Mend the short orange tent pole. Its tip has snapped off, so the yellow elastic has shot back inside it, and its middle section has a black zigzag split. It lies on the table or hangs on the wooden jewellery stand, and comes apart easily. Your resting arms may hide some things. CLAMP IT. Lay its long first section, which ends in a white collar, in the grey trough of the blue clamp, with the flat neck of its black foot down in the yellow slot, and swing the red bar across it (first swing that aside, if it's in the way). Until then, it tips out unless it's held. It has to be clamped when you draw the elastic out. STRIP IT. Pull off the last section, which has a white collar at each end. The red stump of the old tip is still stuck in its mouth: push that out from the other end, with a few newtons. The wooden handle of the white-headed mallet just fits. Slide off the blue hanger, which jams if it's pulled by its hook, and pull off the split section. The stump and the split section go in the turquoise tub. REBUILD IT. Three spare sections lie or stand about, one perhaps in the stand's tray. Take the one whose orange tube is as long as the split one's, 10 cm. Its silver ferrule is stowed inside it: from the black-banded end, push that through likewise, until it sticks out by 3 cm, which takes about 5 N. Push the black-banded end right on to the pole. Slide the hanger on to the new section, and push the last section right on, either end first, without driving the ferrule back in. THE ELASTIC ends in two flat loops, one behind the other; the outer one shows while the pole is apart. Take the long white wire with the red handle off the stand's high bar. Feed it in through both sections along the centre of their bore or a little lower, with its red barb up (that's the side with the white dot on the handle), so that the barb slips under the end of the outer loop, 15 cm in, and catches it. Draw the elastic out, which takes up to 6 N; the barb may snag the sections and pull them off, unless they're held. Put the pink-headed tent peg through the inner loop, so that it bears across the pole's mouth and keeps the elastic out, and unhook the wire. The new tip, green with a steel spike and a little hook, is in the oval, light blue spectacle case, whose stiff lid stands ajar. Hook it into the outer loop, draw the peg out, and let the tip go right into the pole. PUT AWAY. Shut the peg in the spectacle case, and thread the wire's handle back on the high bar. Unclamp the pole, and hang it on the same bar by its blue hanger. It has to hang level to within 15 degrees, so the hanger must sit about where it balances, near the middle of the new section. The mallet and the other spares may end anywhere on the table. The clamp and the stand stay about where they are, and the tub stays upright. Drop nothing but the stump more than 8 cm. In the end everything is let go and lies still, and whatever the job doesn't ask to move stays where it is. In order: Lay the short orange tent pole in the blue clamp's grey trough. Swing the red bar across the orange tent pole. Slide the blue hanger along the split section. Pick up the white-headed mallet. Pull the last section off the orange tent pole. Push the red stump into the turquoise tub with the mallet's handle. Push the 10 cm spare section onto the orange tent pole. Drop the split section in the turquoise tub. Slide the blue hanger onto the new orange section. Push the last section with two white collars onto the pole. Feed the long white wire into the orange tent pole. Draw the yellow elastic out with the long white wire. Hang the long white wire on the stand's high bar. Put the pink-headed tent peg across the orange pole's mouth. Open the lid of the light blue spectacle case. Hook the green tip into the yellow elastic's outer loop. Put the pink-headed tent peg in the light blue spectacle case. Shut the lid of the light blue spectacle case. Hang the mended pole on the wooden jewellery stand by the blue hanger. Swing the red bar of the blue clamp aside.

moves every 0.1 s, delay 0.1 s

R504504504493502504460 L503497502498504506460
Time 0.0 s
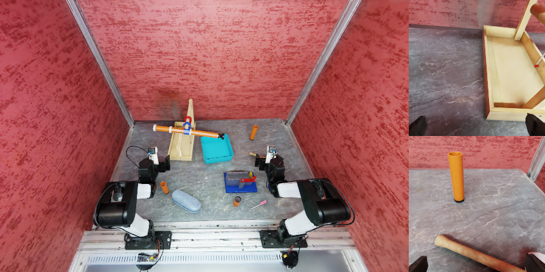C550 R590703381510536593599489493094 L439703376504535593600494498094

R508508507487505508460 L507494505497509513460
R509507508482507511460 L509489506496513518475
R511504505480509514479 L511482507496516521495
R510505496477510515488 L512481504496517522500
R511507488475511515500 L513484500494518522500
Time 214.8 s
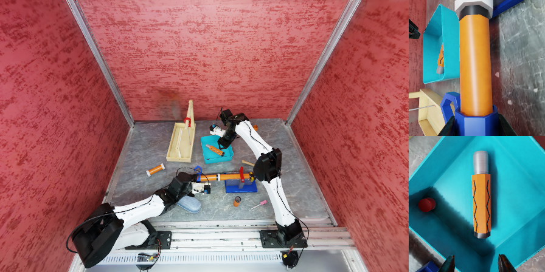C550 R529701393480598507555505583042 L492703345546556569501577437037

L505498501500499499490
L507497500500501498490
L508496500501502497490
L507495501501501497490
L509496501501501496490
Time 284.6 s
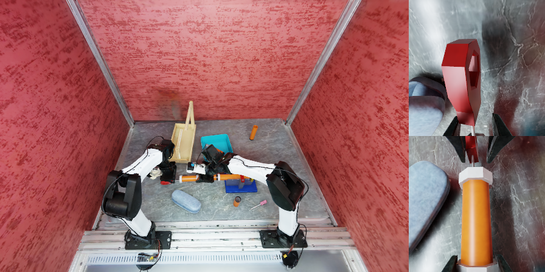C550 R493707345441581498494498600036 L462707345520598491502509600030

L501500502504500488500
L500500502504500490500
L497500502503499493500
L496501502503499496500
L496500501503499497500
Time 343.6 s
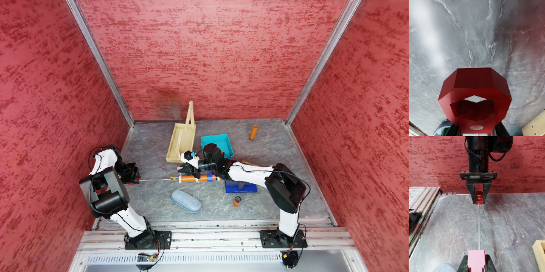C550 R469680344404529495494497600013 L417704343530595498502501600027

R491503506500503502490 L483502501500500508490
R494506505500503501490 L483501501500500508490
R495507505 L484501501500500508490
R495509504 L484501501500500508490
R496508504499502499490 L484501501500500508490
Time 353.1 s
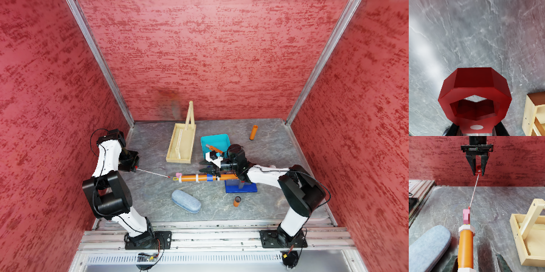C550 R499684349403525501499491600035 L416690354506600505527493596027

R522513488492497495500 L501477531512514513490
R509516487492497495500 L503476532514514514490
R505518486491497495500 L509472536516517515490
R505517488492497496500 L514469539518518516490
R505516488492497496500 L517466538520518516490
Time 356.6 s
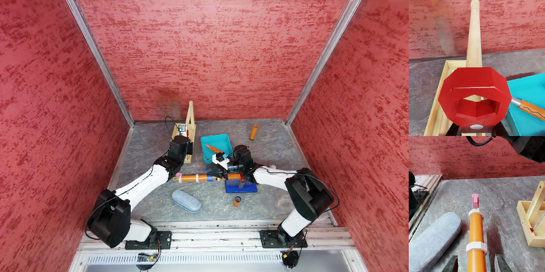C550 R504687346404528497497498600035 L478668382505537593600505493027

L500478511513499495490
L499487510512499495490
L499498510511499496490
L499503510510498496490
L500497509510498496490
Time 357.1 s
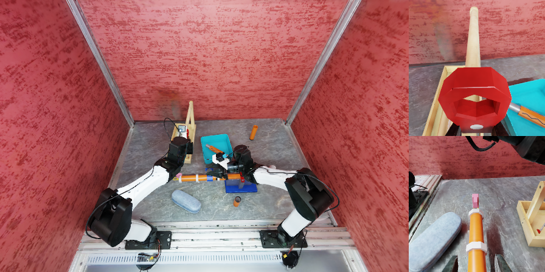C550 R504687346404528498497498600035 L478671383505534594600504493027

L500491509510498495490
L499488508510498495490
L499491508510498496490
L499492508509498496490
L499492507509498496490
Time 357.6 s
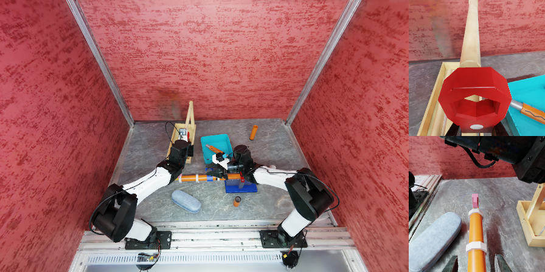C550 R504687347404528498497498600035 L478676384506534594600504493027

L498489507509498496490
L498489507508498496490
L498490507508498496490
L498488507508498496490
L498486506508498496490
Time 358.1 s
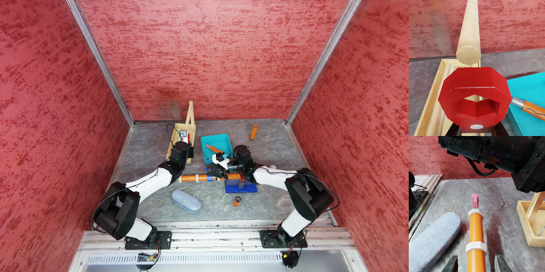C550 R504687347404528498497498600035 L478679384505534594600504493027

L498484507508498496490
L498484507508498496490
L498484507508498496490
L498484507508498496490
L499485506508499496490
L499487505507499497490
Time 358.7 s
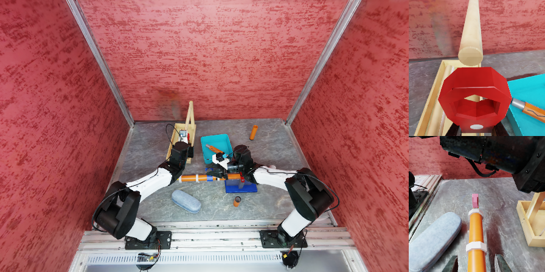C550 R504687347404528498497498600035 L478677385505532595600503493027

L500489503505499498490
L500492502504499499490
L500495501
L500497501
hold
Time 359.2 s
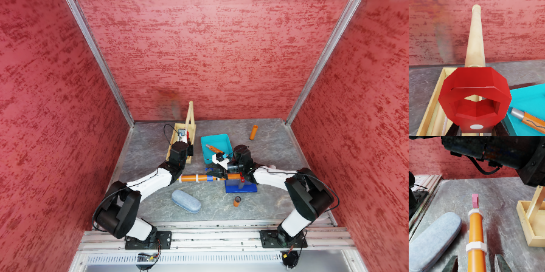C550 R504687347404528498497498600035 L478674386505526596600501495027

hold
L500502499
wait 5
L500502502
L500503505499499500490
L501504507
L501501509
L501495511
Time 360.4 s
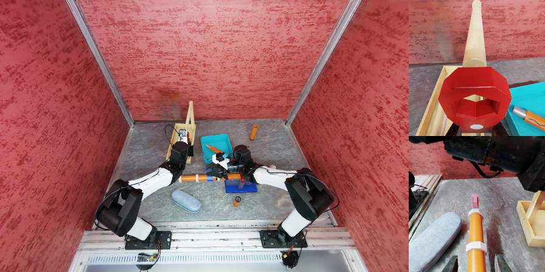C550 R504687347404528498497498600035 L478678387504529596600503495027

L500490510
L500488509502499498490
L501488506502499498490
L502488506
L501489505
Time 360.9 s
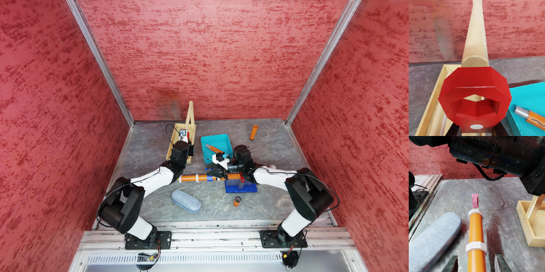C550 R504687347404528498497498600035 L478678388503529596600503496027

L501490505
L501492504
L500496502
hold
L499502500
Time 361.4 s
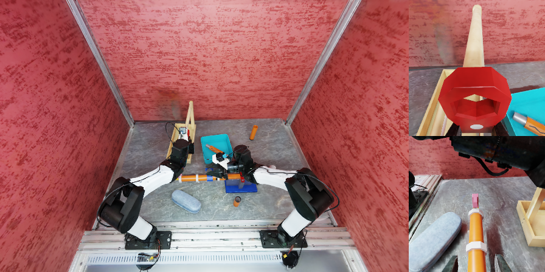C550 R504687347404528498497498600035 L478675389504527596600502496027

hold
hold
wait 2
L499499501
L499498501501499500490
L499498501
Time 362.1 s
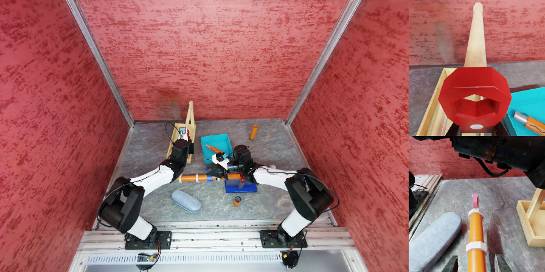C550 R504687347404528498497498600035 L478676389503528596600502496027

L500498501
L501498501
L501497501
L501497501
L501497501
L501498500
L501498500
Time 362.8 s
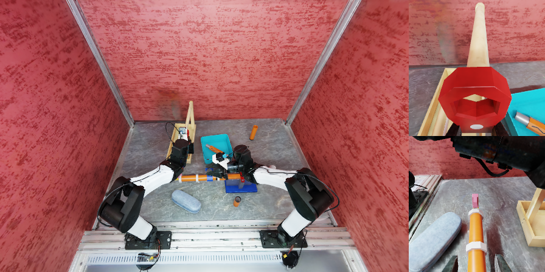C550 R504687347404528498497498600035 L477676389502527596600502497027

L501498500
L501498500
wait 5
L502500499
L503500499
L502500501
L500500504
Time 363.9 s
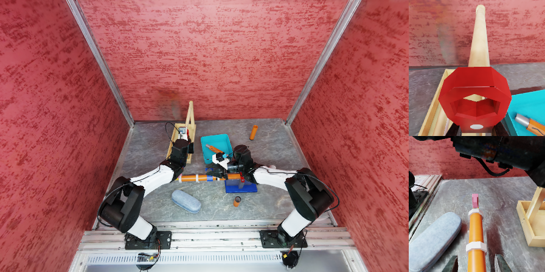C550 R504687347404528498497498600035 L477675390502527596600502498027

L500501505
L500501505
L502501504500500500490
L501501504
L501501504
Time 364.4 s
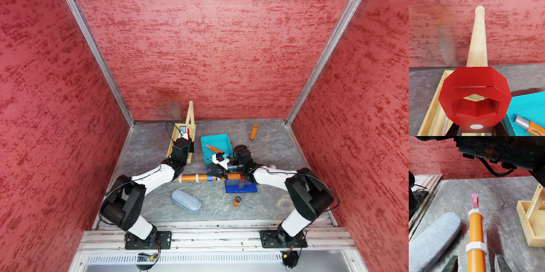C550 R504687347404528498497498600035 L478675391502526596600501498027

L500501504
L500500503
L500500502
hold
hold
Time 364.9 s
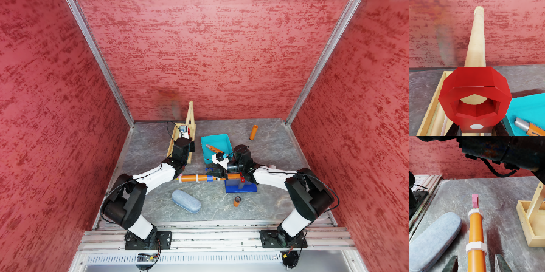C550 R504687347404528498497498600035 L478675392501527596600501498027

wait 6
L501500505
L502500510
L502500513
L503501512
L503501511
L503501512
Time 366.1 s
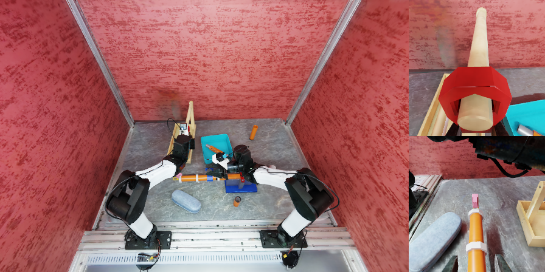C550 R504687347404528498497498600035 L478675397500526596600501499027

L503501512
L502501512
L503501511
L503502510
L503503507
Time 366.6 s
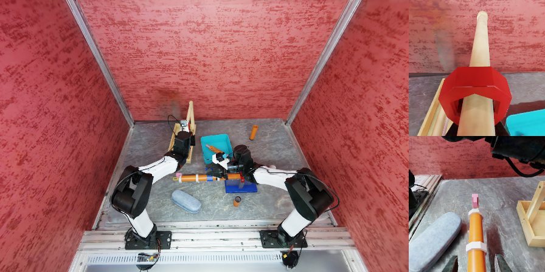C550 R504687347404528498497498600035 L479675402500525597600500500027

L502503507
L502503507
L502502508
L501505505
L501506501
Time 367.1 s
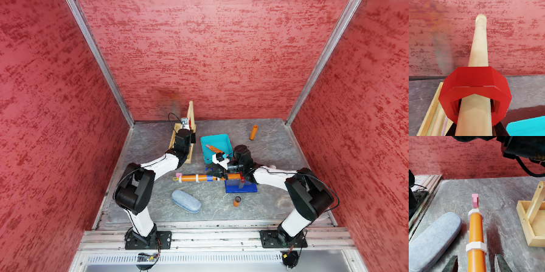C550 R504687347404528498497498600035 L479674405501525597600500499027

L501506499
L501506499
L501506499
L501506499
L501505499
L501505499
L500505499
L500504499
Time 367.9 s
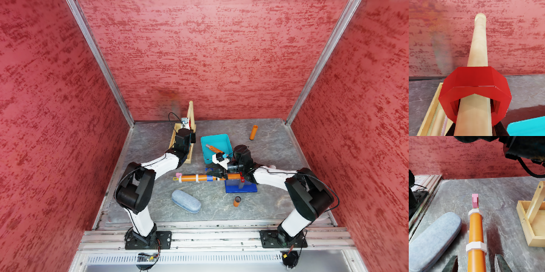C550 R504687347404528498497498600035 L479675406501525597600501499027

L500504499
L499503499
L499503499
L499503499
L500502499
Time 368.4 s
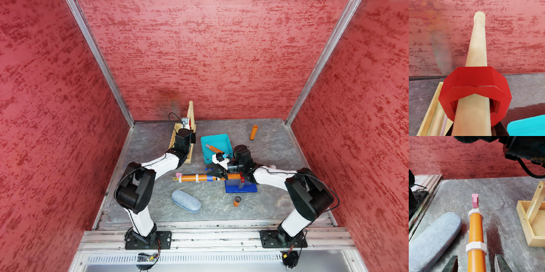C550 R504687347404528498497498600035 L479675405501526597600501498027

L500502499
L500502499
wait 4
L500501499499499500522
L500501499499499500522
L500500499500500500520
L500500500
hold
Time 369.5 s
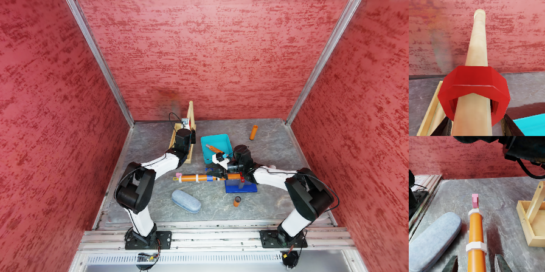C550 R504687347404528498497498600035 L479676405501527596600502498047

hold
L500500485
L500501470
L498497471
L499482467504500498500
L497474466506499497500
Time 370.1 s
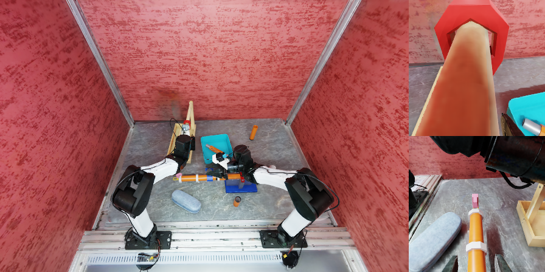C550 R504687347404528498497498600035 L479681397502531595600504497047

L495479472505498497500
L496481473504499500460
L496484473502501503460
L497487469499505510472
L499485471498508515494
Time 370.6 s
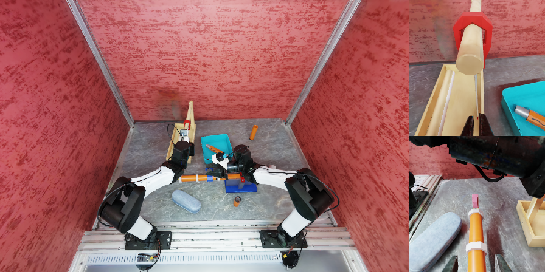C550 R504687347404528498497498600035 L478678385504530595600506494000

L500485473497510520500
L500491472495512523500
L500496470493514524500
L500498469493516525500
L500499467493517524500
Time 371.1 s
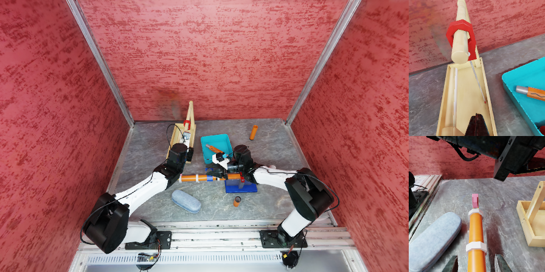C550 R504687347404528498497498600035 L477673376508536593594528481000

L500500466493518524500
L499501464493518524500
L498502463494518524500
L497503462494519524500
L495503462494519523500
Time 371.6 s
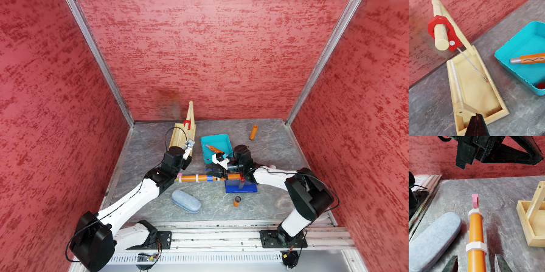C550 R504687347404528498497498600035 L476671364515545588578550462000

L494505461494520523500
L493506459494520523500
L493506458494521522500
L492507457494521522500
L490508456494522521500
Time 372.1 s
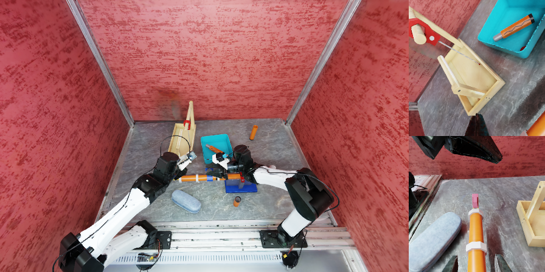C550 R504687347404528498497498600035 L472671351521555581552564444000

L490508455495522521500
L490511455495523520500
L490515454495523520500
L491525456494523519500
L492533456494523519500
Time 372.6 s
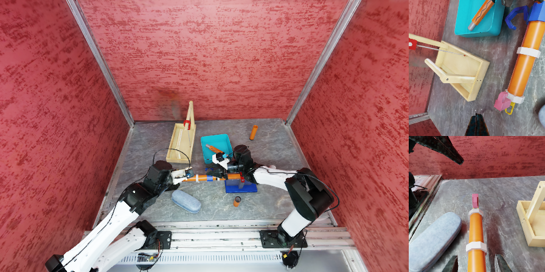C550 R504687347404528498497498600035 L469673336526563573521570432000

L494529467494518515500
L495530470495516513500
L496531472497516512500
L497534472497516511500
L496536473497516511500
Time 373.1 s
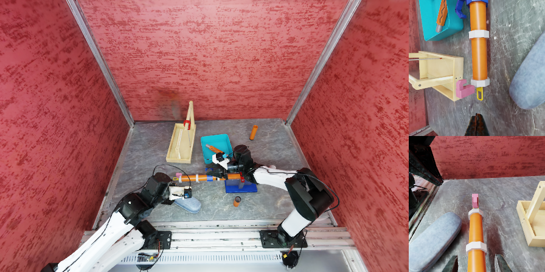C550 R504687347404528498497498600035 L467686325529572563494567426000

L496534476498515510500
L496534477498514510500
L497524483499511507500
L497518487499509506500
L496515489500508505500
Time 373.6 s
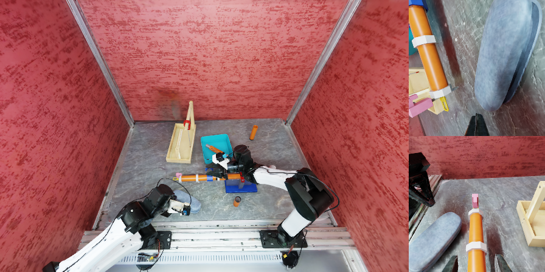C550 R504687347404528498497498600035 L466697318530577557475564427000

L497516489500508505500
L497515489500507504500
L497512491500506503500
L497510492500505503500
L497509493500504503500
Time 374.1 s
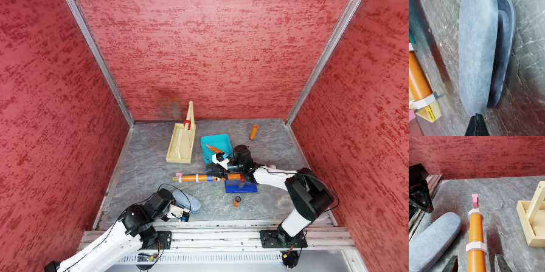C550 R504687347404528498497498600035 L465703315531578554467562429000

L497509493499504503500
L497508493499504503500
L497507494500503502500
L497505495500503502500
L497503496
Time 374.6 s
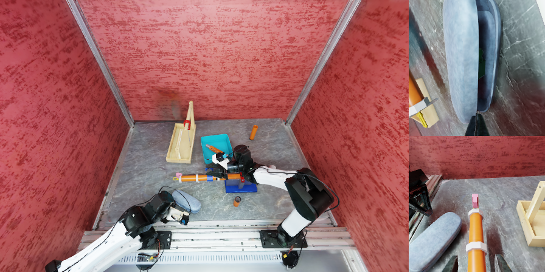C550 R504687347404528498497498600035 L465706314531579552463561430000

L498501498
L498501498
L498501498
L498501498
L498501498
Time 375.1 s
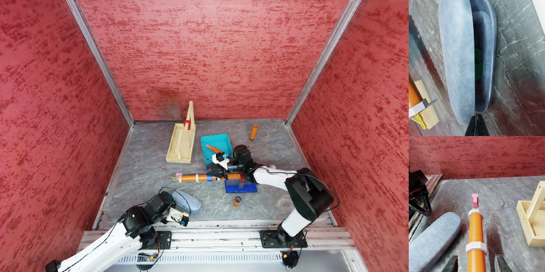C550 R504687347404528498497498600035 L465706314531579552461561431000

L498500499
hold
hold
hold
hold
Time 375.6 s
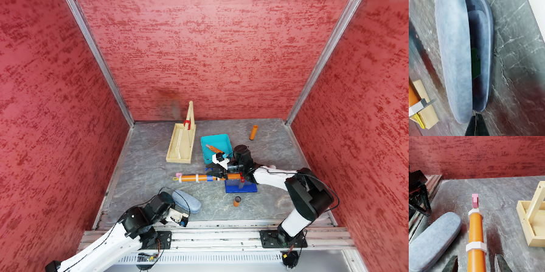C550 R504687347404528498497498600035 L464706313531580552460560431000

hold
L501506503497504495500
L501513507494508490500
L504517508493510488500
L515514505494517487500
L524509503497519489500
L523507504500515491500
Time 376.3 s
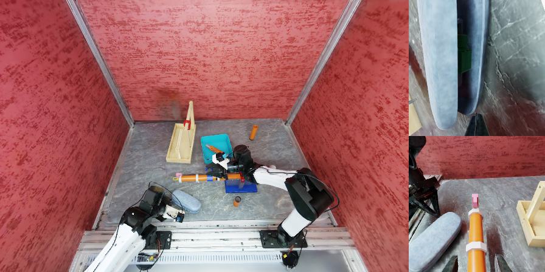C550 R504687347404528498497498600035 L461714316537582543463555425000

L519504506503510493500
L515502508503506494500
L512502508502504495500
L511503507501504496500
L509504505501503497500
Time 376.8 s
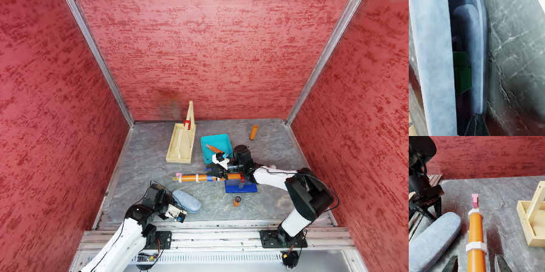C550 R504687347404528498497498600035 L465717318543580541460558429000

L507505503501502497500
L506506502501502497500
L504507500500501497500
L504505500
L504503499
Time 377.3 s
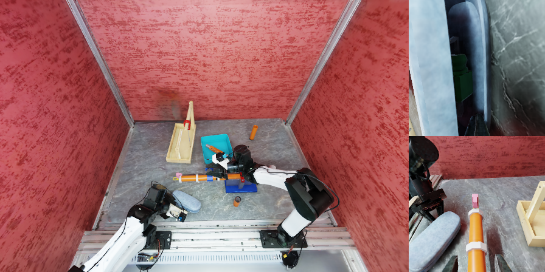C550 R504687347404528498497498600035 L465719320544579543461560430000

L504502498
L504502497
L504502497
L503502497
L502502498
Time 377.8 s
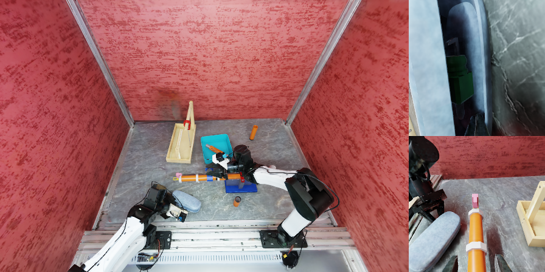C550 R504687347404528498497498600035 L466719320545579543461560430000

L502502497
L502501497
L501501498
hold
hold
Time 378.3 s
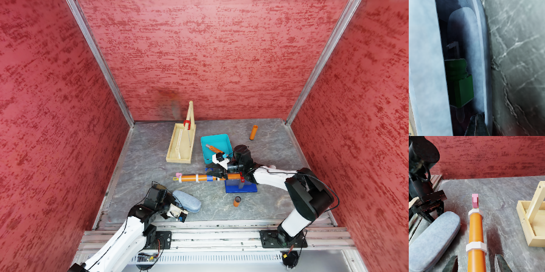C550 R504687347404528498497498600035 L466719320546578542461560430000

hold
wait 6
L499501499500500501514
L498500498500500501511
L500499499500500501519
L500499499499501501510
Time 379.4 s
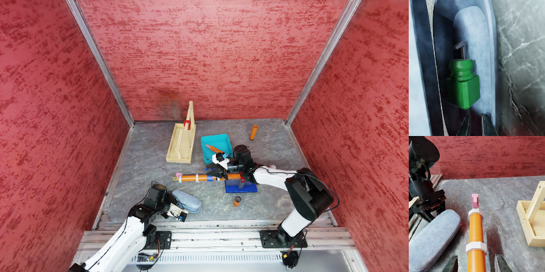C550 R504687347404528498497498600035 L467718320547577543462562431015

L501498501498501501517
L501499501497500502512
L501498502497500502518
L501498502498500502512
L501498502498500502517
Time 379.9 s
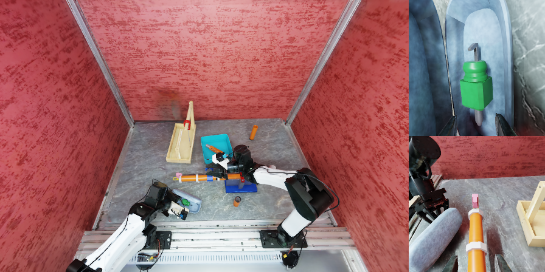C550 R504687347404528498497498600035 L468717323548577543462562432042

L501498502498500502511
L501497503498499502507
L500496504
L500496504
L499495504
